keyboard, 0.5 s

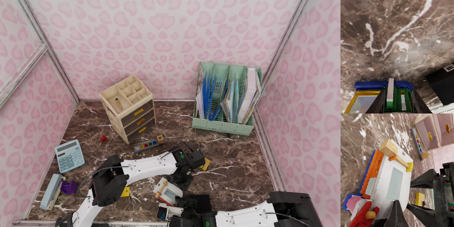R 23 836 223, -37 56 74, 21 -73 65, 0. L 34 858 289, 4 100 -3, 83 -5 -55, 40. Camera 912, -1 77 63, 100 1 0

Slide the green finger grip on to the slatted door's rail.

R> a11 r14 w4 i2 e1 j3 L> d1 s1
